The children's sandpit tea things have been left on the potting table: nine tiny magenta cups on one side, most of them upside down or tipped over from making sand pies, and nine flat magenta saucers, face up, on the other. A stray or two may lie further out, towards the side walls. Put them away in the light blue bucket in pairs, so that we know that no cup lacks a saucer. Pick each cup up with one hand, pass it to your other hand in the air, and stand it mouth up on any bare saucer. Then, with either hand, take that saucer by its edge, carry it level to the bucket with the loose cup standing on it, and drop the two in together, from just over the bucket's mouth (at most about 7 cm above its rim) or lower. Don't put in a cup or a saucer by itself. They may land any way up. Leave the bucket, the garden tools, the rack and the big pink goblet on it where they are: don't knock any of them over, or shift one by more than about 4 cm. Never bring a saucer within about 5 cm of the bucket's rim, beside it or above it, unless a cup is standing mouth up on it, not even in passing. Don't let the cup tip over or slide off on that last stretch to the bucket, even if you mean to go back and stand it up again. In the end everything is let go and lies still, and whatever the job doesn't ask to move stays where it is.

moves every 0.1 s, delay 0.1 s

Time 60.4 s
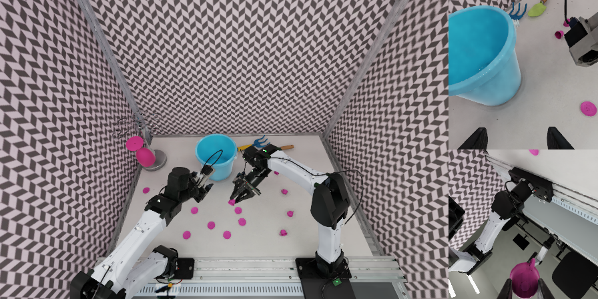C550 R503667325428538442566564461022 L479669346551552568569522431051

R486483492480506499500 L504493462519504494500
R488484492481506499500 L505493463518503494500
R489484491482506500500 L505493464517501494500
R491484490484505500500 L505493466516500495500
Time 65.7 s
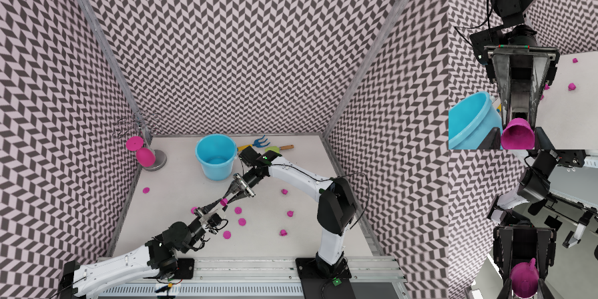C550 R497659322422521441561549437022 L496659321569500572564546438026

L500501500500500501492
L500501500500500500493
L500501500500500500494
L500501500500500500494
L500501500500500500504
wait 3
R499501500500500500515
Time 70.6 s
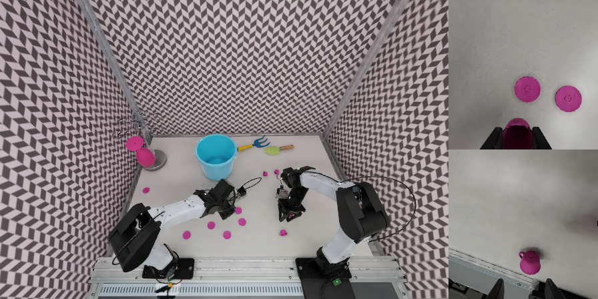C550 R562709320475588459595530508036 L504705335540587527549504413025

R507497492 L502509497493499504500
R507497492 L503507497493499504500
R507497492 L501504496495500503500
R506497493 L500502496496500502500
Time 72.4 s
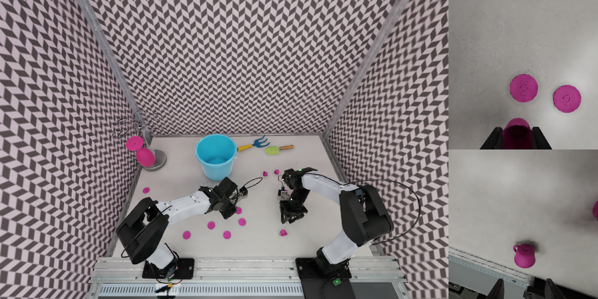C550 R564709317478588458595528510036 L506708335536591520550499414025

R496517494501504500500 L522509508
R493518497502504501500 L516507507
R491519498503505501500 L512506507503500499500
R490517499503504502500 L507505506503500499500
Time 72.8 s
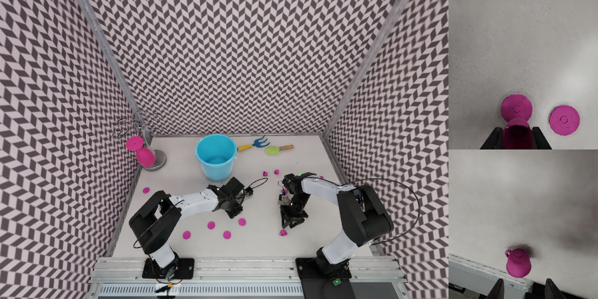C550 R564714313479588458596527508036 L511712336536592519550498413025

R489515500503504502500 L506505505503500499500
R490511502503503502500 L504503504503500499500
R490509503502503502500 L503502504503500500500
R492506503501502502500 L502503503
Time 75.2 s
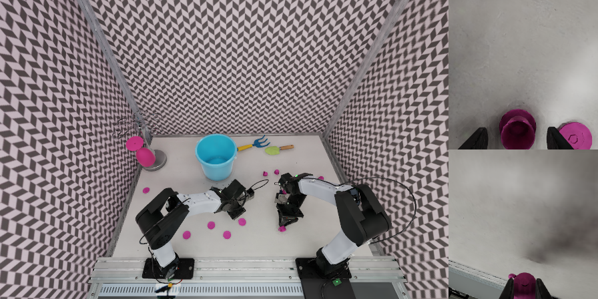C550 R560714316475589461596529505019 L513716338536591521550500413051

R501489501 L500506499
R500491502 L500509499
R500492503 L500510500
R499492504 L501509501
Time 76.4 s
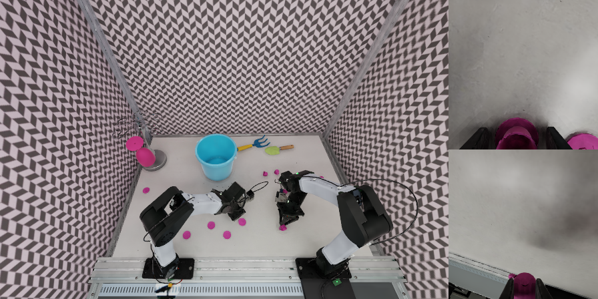C550 R560711316475588460596529505019 L513720338537590522550501413045

L498503498
L497503498
L497503498
L498503498
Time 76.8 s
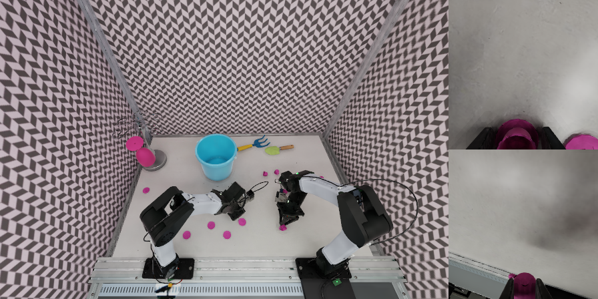C550 R560711316475588460596529505019 L513720338537590522550501413041

L498503498
L497503498499500501494
L497503498499500501494
L497503498499500501489
L497503498499500501492
L497503498499500501494
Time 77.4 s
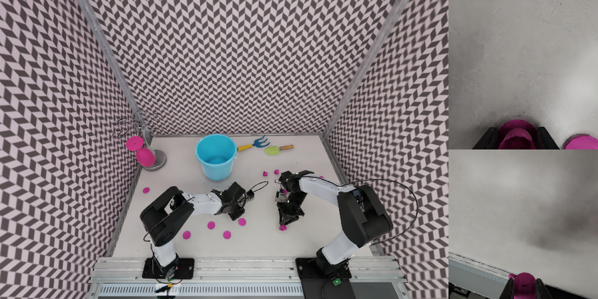C550 R560711316475588460596529505019 L514720338538590522550501413034

L497503498499500501494
L498503498499500501494
L500496501499500501504
L502491503
L503490503
L505486504
L507483506
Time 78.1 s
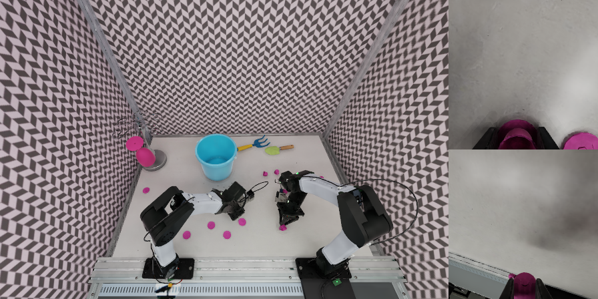C550 R560711316475588460596529505019 L513720337535591520550500413034

L509480509
L511478511503500497500
L513477513504500496500
L515475514505500495500
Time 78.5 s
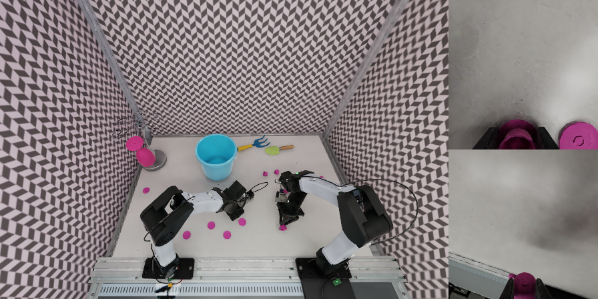C550 R560711316475588460596529505019 L512720336532593517550499413034

L516474515505500494500
L516475515505500494500
L516477514505500494500
L515478513506500494500
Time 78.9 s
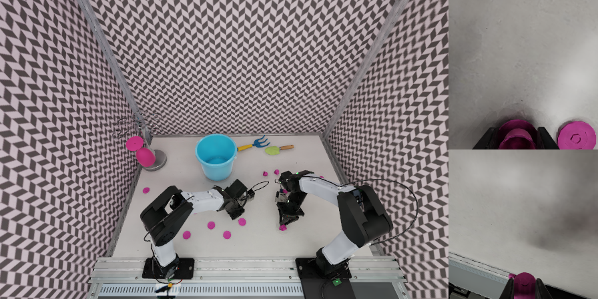C550 R560711317475588460596529505019 L512718337531593517550499413034

L514480513506500494500
L514480513506499494500
L514480513505500494500
L514481512505500494500
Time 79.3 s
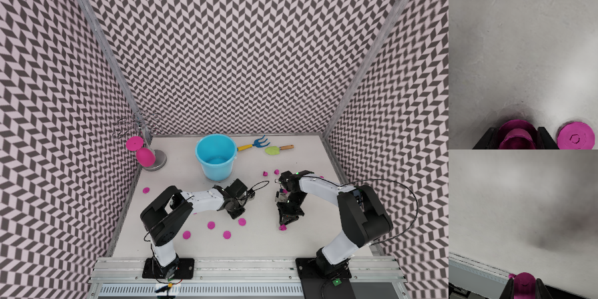C550 R560711317475588460596529505019 L513717338532593518550499413034

L511484509504500495500
L506490505503500496500
L503492503502500497500
L502494502
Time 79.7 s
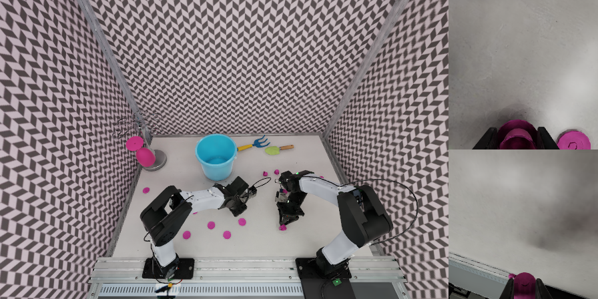C550 R560711317475588460596529505019 L515714340535591520550500413034

L501496501
hold
hold
L499502499
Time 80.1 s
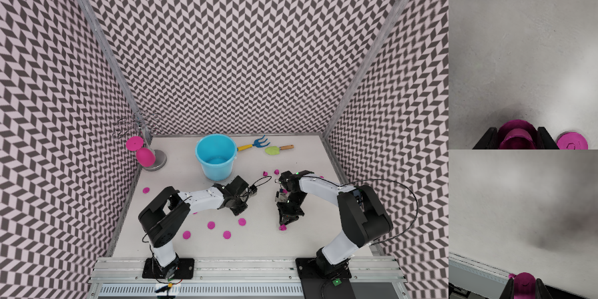C550 R560711317475588460596529505019 L516713340537591521550500413034

L499502499
L499502499
L499502499
L499502498
L499502498
L499502498
L499502499
R501504498500500499504 L499501499
R502509496
R503514493
R505518489
R505519489
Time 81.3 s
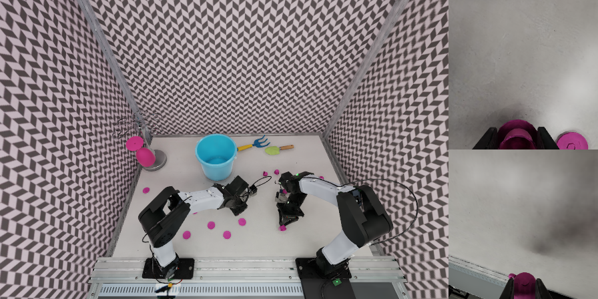C550 R560714315475589461596529505019 L516713340537591521550500413034

R504518491
R503515494
R503512495
R502509496499501499517
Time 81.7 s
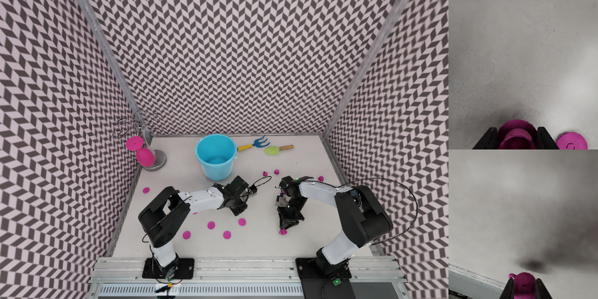C550 R561717314475589462595529506019 L516713340537590521550500413034

R502507496498501499517
R503505495498501499511
R503505494
R503505494497500498500
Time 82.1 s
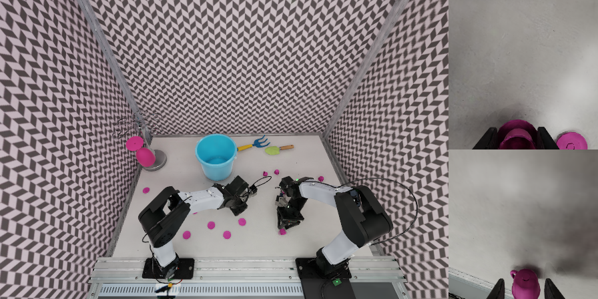C550 R561718314475589463595530506035 L516713340537590521550500413034

R502504495
R502503496
R502502495
R502501495
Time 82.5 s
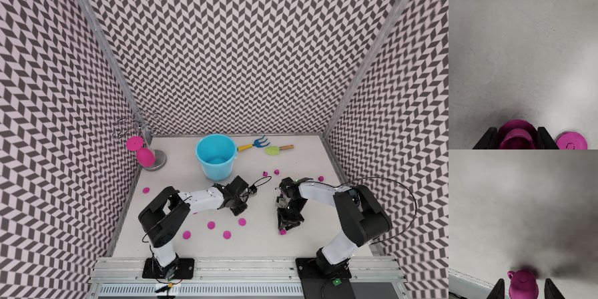C550 R561718313475589461596529506035 L516713340537591521550500413034

R501500496
hold
hold
R500499500501500500494
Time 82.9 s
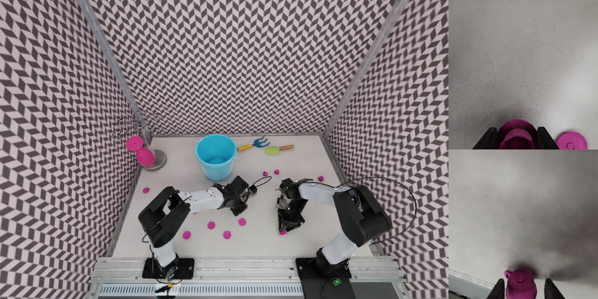C550 R562719312476588460596529505035 L516713340537591521550500413034

R500499500501500500494
R500499500501500500493
R499498501
R499498501
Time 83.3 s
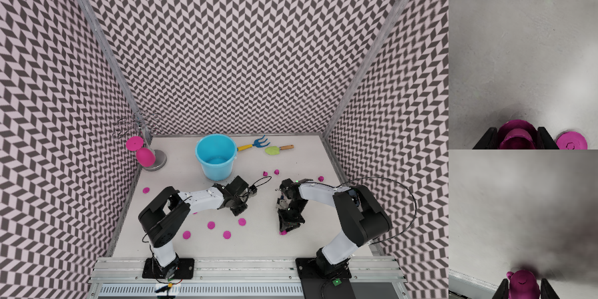C550 R562719312476588460596528505026 L516713340537591521550500413034

R499498501
hold
hold
R500500500500500500494
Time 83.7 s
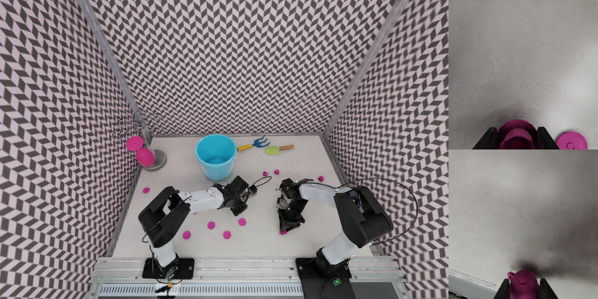C550 R562719312476589461596528505026 L516713340537591521550500413034

R500500500500500500494
R500500500500500500487
R500500500500500500494
R500500500500500500494
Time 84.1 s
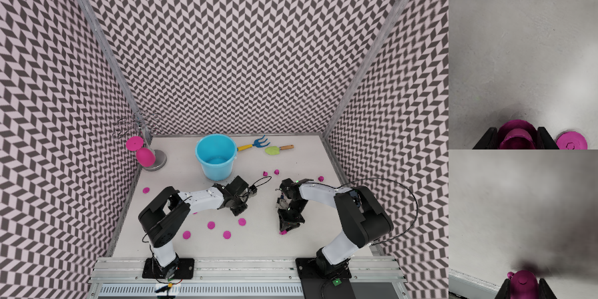C550 R562719312476589461596528505025 L516713340537591521550500413034

R499494503500500500494
R498487506500500500504
R496481509
R495476512
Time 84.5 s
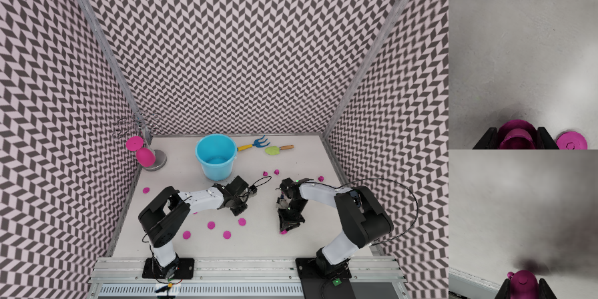C550 R561717313476589461596529505025 L516713340537591521550500413034

R497479508
R499483503
R500489499497500499500
R500492499
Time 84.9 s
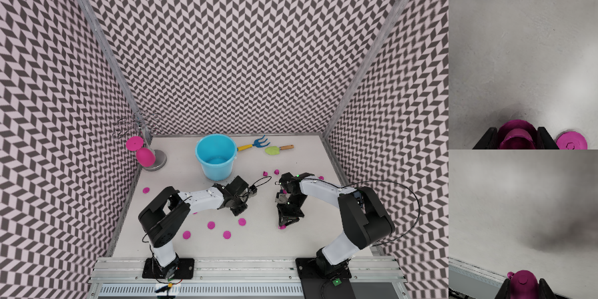C550 R560712316476589462596529505025 L516713340537591521550500413034

R500494500
R500496501
R500496501
R499496502
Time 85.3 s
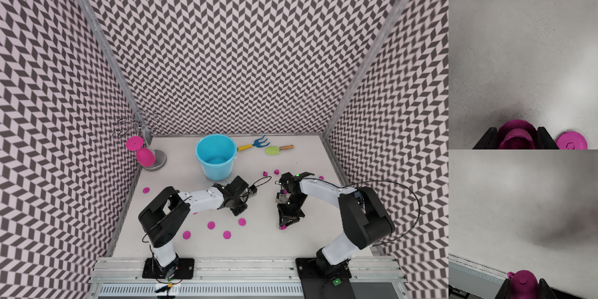C550 R560711315476589461596528505025 L516713340537591521550500413034

R500497501
hold
hold
hold
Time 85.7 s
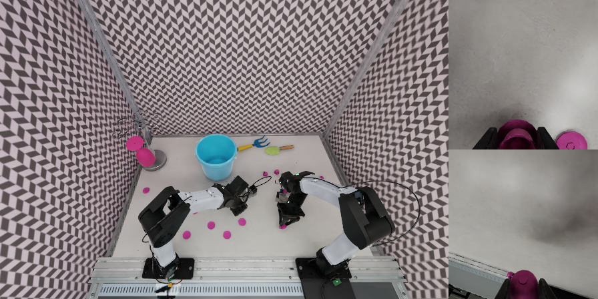C550 R560711316476589461596528505025 L516713340537591521550500413034

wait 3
R496499502499501501500 L499497502
R493498503498502501500 L497493504500499500500
R484494506496504503500 L493482509
R476492506492506504500 L490470516501498500500
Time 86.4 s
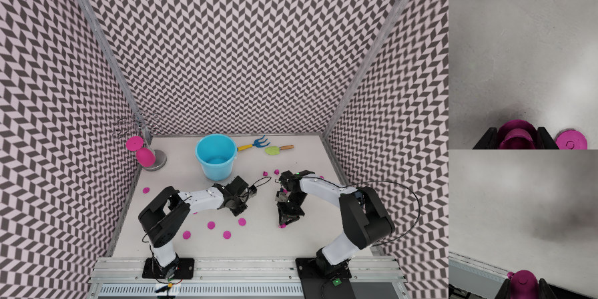C550 R559709317475589462596528504025 L515714340535592520550499413034

R470491505490507506500 L489457523502497499500
R468490504488508506500 L490451524502497498500
R470490502488508506500 L489454520
R470489502488508506500 L486458517500499500500
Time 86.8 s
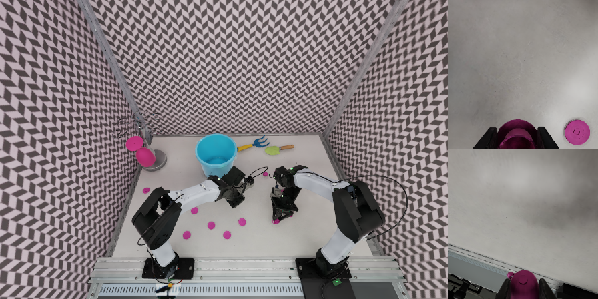C550 R551706321469585457595532497025 L512701348536590524554500416034

R470489501488508506500 L484459515499499501500
R469489501488508506500 L484457515
R478493499490506505500 L489468509
R478493499490507505500 L488468510500500501500
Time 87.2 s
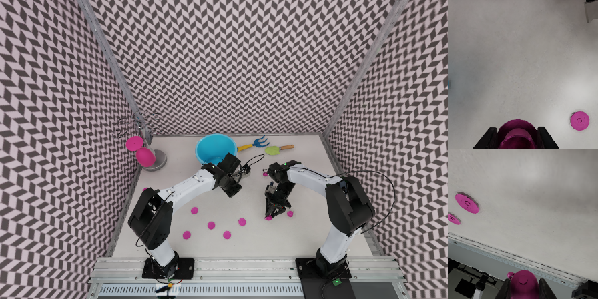C550 R543703324463581454593536489025 L508689354535590525557500418034

R476492500489507505500 L486468510499500501500
R471490503489507506500 L485460518500499500500
R468490505488508507500 L483459524500498500500
R469489504488508507500 L482466524
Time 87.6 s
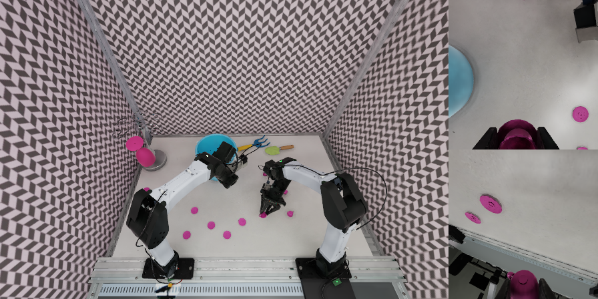C550 R536700326457576451590539481025 L504676359536589528559501419034

R469489503487508506500 L482475523496499502500
R469489503487508506500 L480484525495499503500
R468489503487508506500 L479488528496499503500
R469489504487508506500 L479490530496500502500
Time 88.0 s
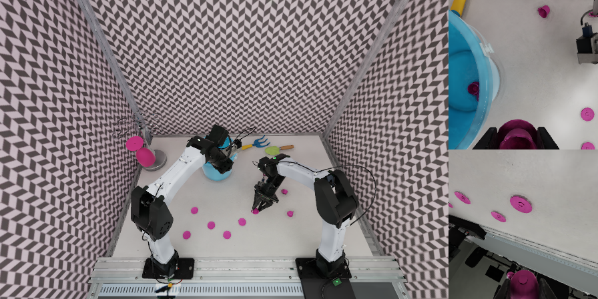C550 R528697328450570448587541472025 L498667370534590529562501422034

R471490504488508506500 L479495533497500502500
R472491503488508506500 L479500534497501501500
R475492502489507506500 L481504533497501501500
R478494502490506505500 L482508532497501501500
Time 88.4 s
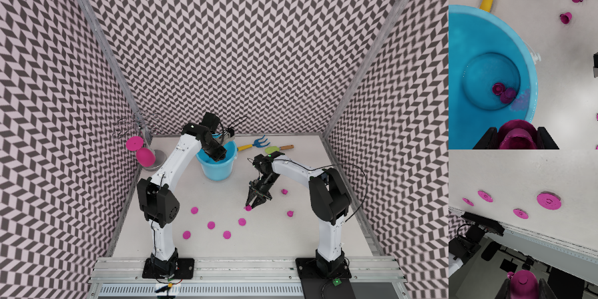C550 R521693330444563447583542463025 L491665382532590529565501424034

R481495502492505505500 L483509532497501500500
R486498501493503504500 L487510524497501500500
R489500501495502503500 L491509517
R492502500496501503500 L496507506498502500518
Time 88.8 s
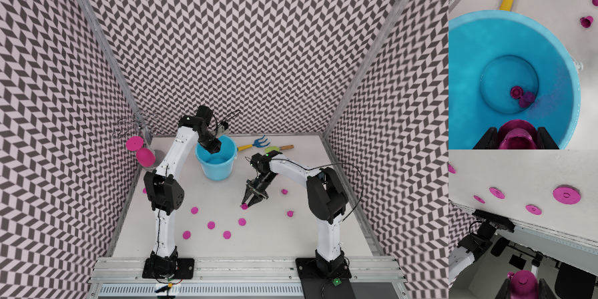C550 R518692331441560446581542458025 L486666391532590529566501425034

R494502499496501503500 L500504502498503500518
R494502499497501503500 L501503501499502500512
R494503499497500503500 L501503502
R495503499497500502500 L500505503
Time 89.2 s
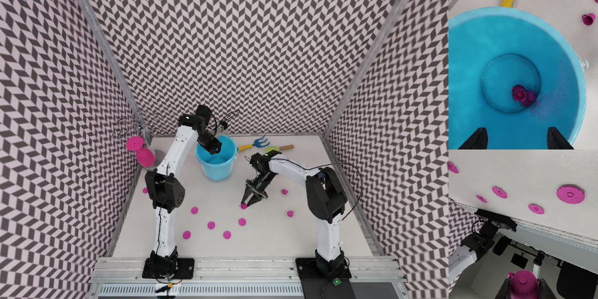C550 R517692331440559446580542457025 L486667391532591528565501424051

R496503499 L501505503
R498500500 L503504496501501500500
R499498501 L504502489502501500500
R499499501 L508499475507502501500
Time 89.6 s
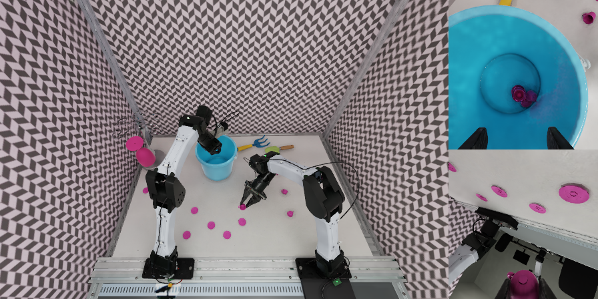C550 R516693331439557444580541455025 L486671390531592525565499424051

L511486466514502501500
L515476466519502500500
L517473471523502499500
L515481475523500500500
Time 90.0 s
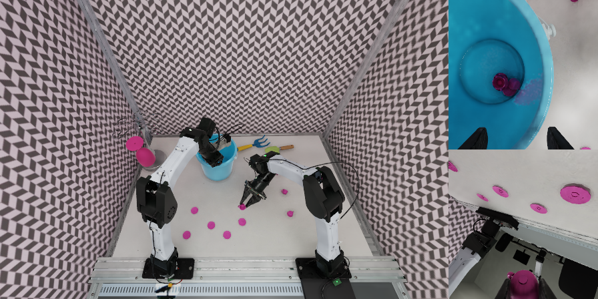C550 R516693331439557444579542456025 L489670376531590530560506420051

L513491473521499501500
L510491485517498501500
L510489486518497500500
L510490483519497500500
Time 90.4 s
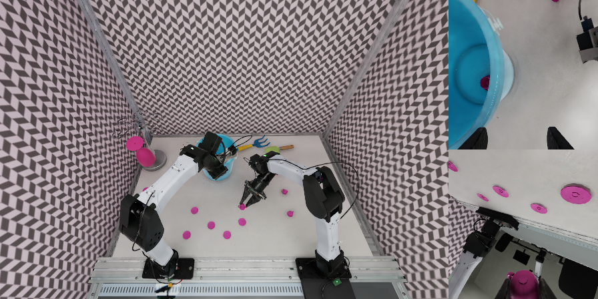C550 R516693331439557444579542456025 L493671366531586540556517419051

L510496471519498501500
L509491480516498499500
L508490484518496498500
L508493483519496498500
